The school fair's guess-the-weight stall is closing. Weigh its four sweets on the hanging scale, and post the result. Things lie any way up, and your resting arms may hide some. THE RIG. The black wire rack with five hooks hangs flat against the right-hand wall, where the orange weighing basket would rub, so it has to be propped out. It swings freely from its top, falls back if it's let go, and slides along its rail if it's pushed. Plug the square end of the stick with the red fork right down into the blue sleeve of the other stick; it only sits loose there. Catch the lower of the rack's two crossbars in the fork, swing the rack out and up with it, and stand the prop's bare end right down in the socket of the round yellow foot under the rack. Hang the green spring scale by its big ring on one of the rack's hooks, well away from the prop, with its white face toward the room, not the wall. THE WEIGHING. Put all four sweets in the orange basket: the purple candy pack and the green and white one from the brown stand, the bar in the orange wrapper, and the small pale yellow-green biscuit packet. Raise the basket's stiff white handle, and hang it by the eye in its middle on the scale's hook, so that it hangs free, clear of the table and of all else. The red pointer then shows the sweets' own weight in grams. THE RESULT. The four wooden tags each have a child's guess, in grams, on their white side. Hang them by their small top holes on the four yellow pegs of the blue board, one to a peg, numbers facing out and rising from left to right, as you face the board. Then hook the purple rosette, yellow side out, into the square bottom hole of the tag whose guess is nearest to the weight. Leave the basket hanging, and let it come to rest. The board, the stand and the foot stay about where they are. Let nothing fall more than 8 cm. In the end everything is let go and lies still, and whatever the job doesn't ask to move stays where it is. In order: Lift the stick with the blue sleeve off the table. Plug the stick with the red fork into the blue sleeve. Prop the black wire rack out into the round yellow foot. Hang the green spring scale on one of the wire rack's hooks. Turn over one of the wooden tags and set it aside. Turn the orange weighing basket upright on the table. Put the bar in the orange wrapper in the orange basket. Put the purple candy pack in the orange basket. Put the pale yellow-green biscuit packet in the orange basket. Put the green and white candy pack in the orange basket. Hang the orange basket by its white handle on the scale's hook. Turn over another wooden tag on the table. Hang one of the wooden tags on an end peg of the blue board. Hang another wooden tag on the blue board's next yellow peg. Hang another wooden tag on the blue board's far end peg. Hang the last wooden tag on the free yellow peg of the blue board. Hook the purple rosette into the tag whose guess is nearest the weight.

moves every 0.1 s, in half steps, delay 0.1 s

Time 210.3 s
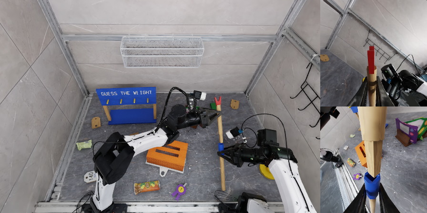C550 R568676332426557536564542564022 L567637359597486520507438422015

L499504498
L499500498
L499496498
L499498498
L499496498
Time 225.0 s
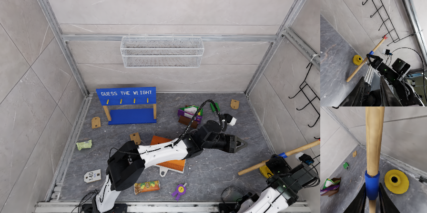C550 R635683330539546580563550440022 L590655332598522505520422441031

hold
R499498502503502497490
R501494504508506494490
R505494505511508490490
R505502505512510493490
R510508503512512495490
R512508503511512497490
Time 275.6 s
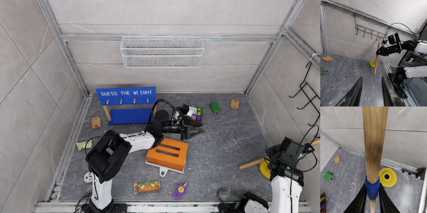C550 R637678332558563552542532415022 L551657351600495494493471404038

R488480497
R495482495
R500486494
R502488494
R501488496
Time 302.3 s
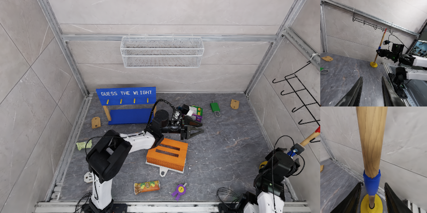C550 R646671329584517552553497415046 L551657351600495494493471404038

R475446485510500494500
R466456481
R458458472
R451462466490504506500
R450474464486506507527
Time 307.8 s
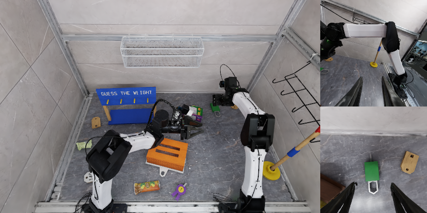C550 R596702429500585552600500500073 L551657351600495494493471404038

R489538511497492503500
R489538510495492503500
R488540507495492503500
R488540505495492503500
R489542503495492503500
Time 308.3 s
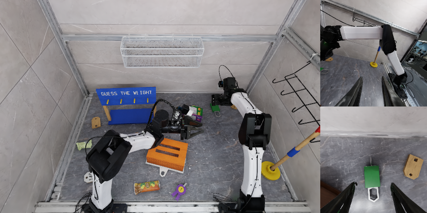C550 R596705431499585553600501501073 L551657351600495494493471404038

R489538503495494503500
R489532501496494501500
R490528499496494501500
R492524498496494501500
R493524496496494501500
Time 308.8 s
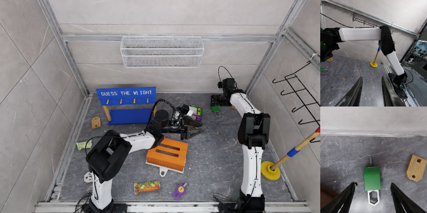C550 R596706432499585553600501501073 L551657351600495494493471404038

R493524496496494501500
R493524496495494503500
R495520495495496503500
R495514495
R499506496
R499500496
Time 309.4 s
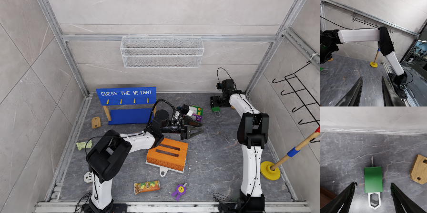C550 R595709432497586552600502503073 L551657351600495494493471404038

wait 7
R505518503498496499500
R509532506499492498500
R508536510501490498500
R504540516501492498500
R503536519
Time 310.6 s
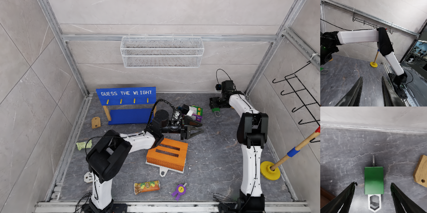C550 R595713432495586550600501507073 L551657351600495494493471404038

R498530522
R498516522
R499504527508498500500
R499498529508498500500
R498500531508498500500
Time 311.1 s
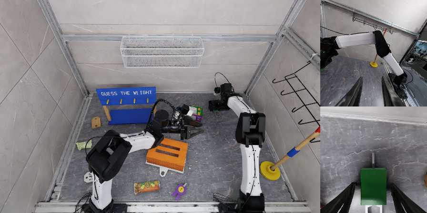C550 R595719432495587548600501508073 L551657351600495494493471404038

R497506528508498500500
R496510522
R499506520
R499500518
R500500516
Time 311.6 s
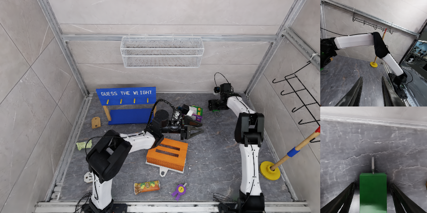C550 R595720434495587549600501508073 L551657351600495494493471404038

R498500514
R500500515
R500500515
R499500512
R498500508
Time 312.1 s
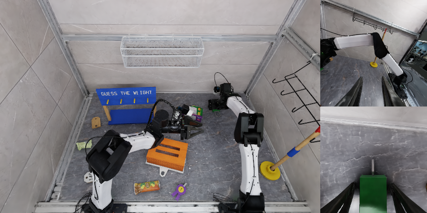C550 R595720436495586551600501508073 L551657351600495494493471404038

R499500504
hold
hold
R500502500498502499460
R502502501498502499460
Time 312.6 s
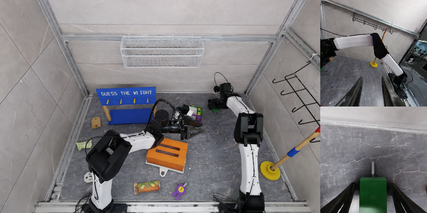C550 R595720437494586552600501509055 L551657351600495494493471404038

R502500499498502499460
R503502495498502499460
R502502494498502499460
R502502494498502499460
R502480492
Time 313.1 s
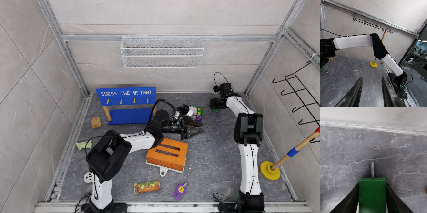C550 R595720437494585552600501508048 L551657351600495494493471404038

R502460492
R502432492
R502404494
R501408502
R501430502
R503458497
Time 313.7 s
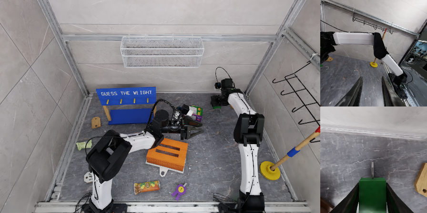C550 R595712437495586550600501508048 L551657351600495494493471404038

R501468496
R501464502
R503462505506500500490
R502462507508500500490
R502462509508500500490
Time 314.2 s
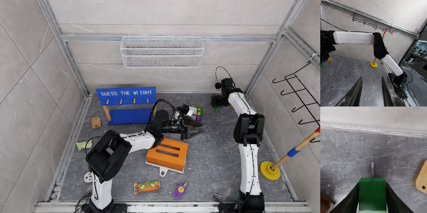C550 R595712435495588548600501508048 L551657351600495494493471404038

R500468508508500500490
R498476506
R499488504
hold
R501508502
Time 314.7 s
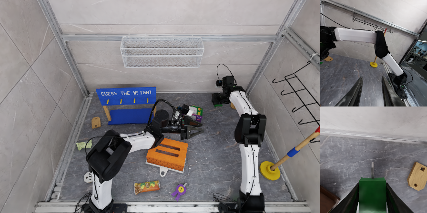C550 R595706436495586551600501508048 L551657351600495494493471404038

R500512500
R500512500
R498512499
R501510498
R501508498
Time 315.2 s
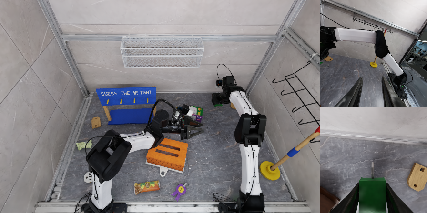C550 R595707437495585552600501508048 L551657351600495494493471404038

R501508498
R499508498
R498506499
R500506500
R500504500
R492492477496490499490
R481478456492480498490
R475464431493470496490
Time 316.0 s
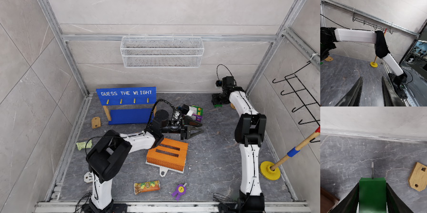C550 R595709434494587548600501510048 L551657351600495494493471404038

R468436425497464497490
R465424422501462498490
R462428424502460499490
R460450417499460498490
R459466413496460499490
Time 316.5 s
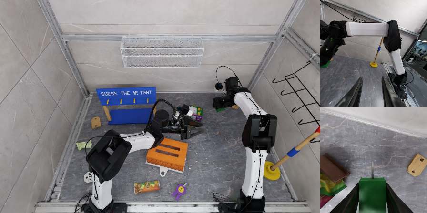C550 R592699418488589545596500527048 L551657351600495494493471404038

R463478436496468499490
R464480435496466501490
R464480426498466501490
R461484405494462500490
R466480427498470501490
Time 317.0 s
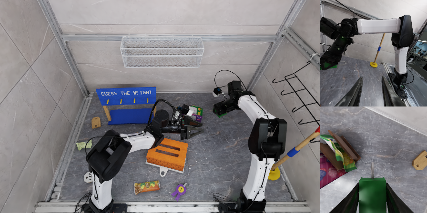C550 R588696403482590539591500542048 L551657351600495494493471404038

R462480432499468502490
R458492423497466503490
R457502406495462503490
R461498428497468503490
R461498430499466504490
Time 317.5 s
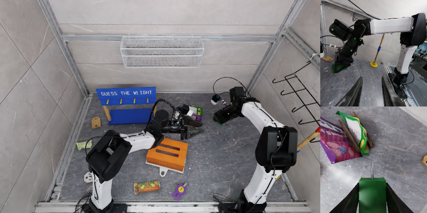C550 R584694389476590535583500556048 L551657351600495494493471404038

R457504427498464506490
R452514407495460505490
R457508429497466505490
R457508429498466506490
R458514425498464506490
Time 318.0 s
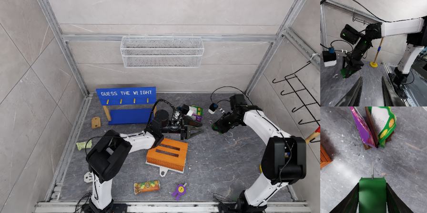C550 R579694377470590532573500569048 L551657351600495494493471404038

R457522406497460505490
R461516428497466505490
R463516430498466508490 L484502504501496498500
R464520424500464508490 L471504509502494499500
R461528405498462508490 L458506512505490497500
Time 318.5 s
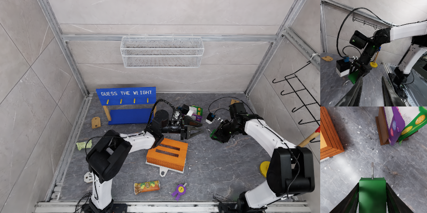C550 R575698363465590527560500580048 L550659351600495494493471405038

R465520422496468507490 L460496510505492497500
R465518429497466510490 L467482506510492494500
R466524425497466510490 L476470498512496493500
R465534404496462509490 L478470496512496493500
R468526419496468509490 L480474499510496492500
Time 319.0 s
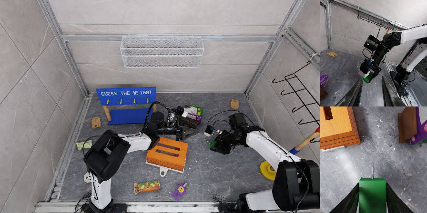C550 R571702348460589521546500589048 L546661353600496498497470405038

R469524423497468510490 L484476500510496494500
R469528421497468510490 L488478497508498494500
R469538405495464511490 L488478497507498496500
R473550414493468511490 L489478495507498496500
R477562432495472511490 L491478496507498496500
